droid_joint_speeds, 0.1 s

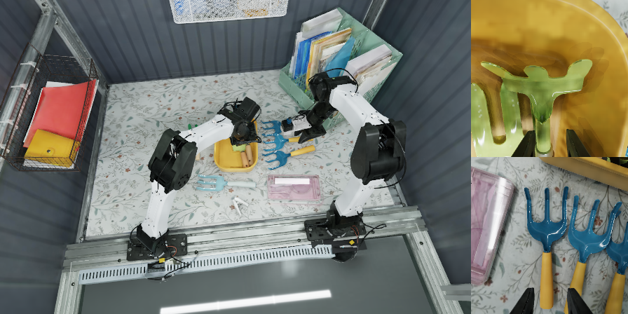R joints 4 100 82 -75 -20 -98, 301 -225 125, -7 34 -94, 98 20 0, 28. L joints -43 126 97 -39 -1 -47, 368 -47 40, 28 -27 -92, 3 -96 28, 27. Camera -163 38 922, 46 -3 -89, -10 -99 -2

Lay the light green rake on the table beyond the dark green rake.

[0.02, 0.00, 0.00, 0.01, 0.00, 0.02, 0.68, 0.00, 0.00, -0.02, 0.00, 0.00, 0.00, 0.70]
